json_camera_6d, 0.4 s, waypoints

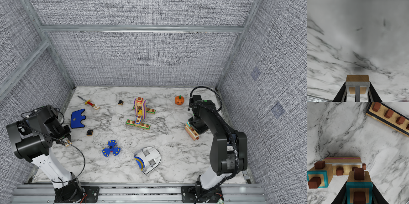R 256 162 864, 21 58 79, 50 63 -59, 31. L -504 235 889, 10 76 64, 78 -46 42, 30. Camera 869, 1 -64 -77
{"right": {"position": [0.256, 0.162, 0.864], "rotation": [0.839, -0.521, 0.159, 0.502, 0.628, -0.594], "gripper": 0.031}, "left": {"position": [-0.504, 0.235, 0.889], "rotation": [-0.613, -0.457, 0.644, 0.783, -0.460, 0.419], "gripper": 0.030}}

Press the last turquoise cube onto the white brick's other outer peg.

{"right": {"position": [0.256, 0.161, 0.870], "rotation": [0.846, -0.511, 0.152, 0.502, 0.666, -0.552], "gripper": 0.000}, "left": {"position": [-0.501, 0.225, 0.881], "rotation": [-0.622, -0.461, 0.633, 0.775, -0.481, 0.411], "gripper": 0.000}}
